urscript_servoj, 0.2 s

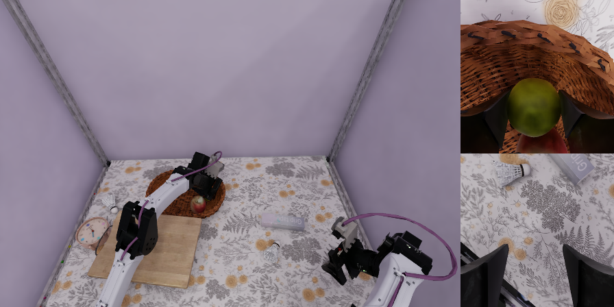R joints -49 68 54 -77 -50 -89, 191 -363 162, 58 50 -64, 65 -76 -2, 69. L joints -25 149 132 -41 8 11, 532 34 30, 42 -35 -84, -63 -78 0, 58. Camera -75 -62 885, 71 0 -71, -2 -100 -1
servoj([-0.8629, 1.1782, 0.9378, -1.3388, -0.8712, -1.5550]) # right
rq_move(44) # right
servoj([-0.4437, 2.5972, 2.3029, -0.7213, 0.1309, 0.1963]) # left
rq_move(79) # left

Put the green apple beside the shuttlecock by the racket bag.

rq_move(46) # right
servoj([-0.4738, 2.4713, 2.3072, -0.7915, 0.1126, 0.1646]) # left
rq_move(204) # left
